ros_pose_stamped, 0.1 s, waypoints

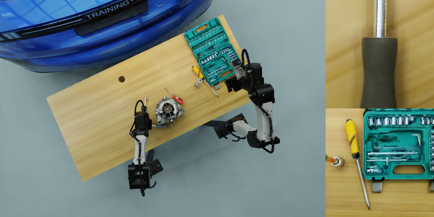R 269 -361 317, 47 -2 -88, -2 -100 2, 94. L 298 163 16, 25 -15 -96, -50 -87 1, 28. Camera 264 58 1376, 3 -2 -100, -47 -88 1
right_pose: {position: {x: 0.2692, y: -0.3608, z: 0.3169}, orientation: {x: 0.971, y: -0.007, z: 0.240, w: 0.011}}
right_gripper: {position: 0.0940}
left_pose: {position: {x: 0.2975, y: 0.1628, z: 0.0156}, orientation: {x: 0.955, y: -0.256, z: 0.143, w: 0.042}}
left_gripper: {position: 0.0279}

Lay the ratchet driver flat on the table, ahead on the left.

left_pose: {position: {x: 0.2845, y: 0.2070, z: 0.0463}, orientation: {x: 0.954, y: -0.259, z: 0.145, w: 0.043}}
left_gripper: {position: 0.0000}
